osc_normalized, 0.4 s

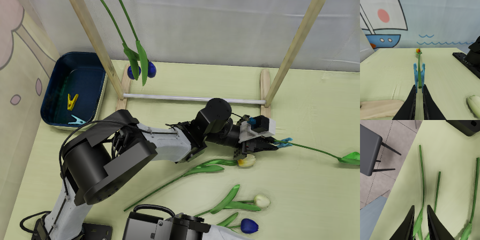R 11 46 59, -13 15 -98, 87 48 -4, 25. L 263 -176 69, -8 -98 -20, -100 7 2, 14. Camera 60 -2 715, 36 9 -93, 10 -99 -6

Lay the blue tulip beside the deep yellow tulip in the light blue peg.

[-0.003, 0.001, 0.000, -0.009, -0.003, 0.005, 0.45, 0.000, 0.000, 0.000, 0.000, 0.000, 0.000, 0.83]
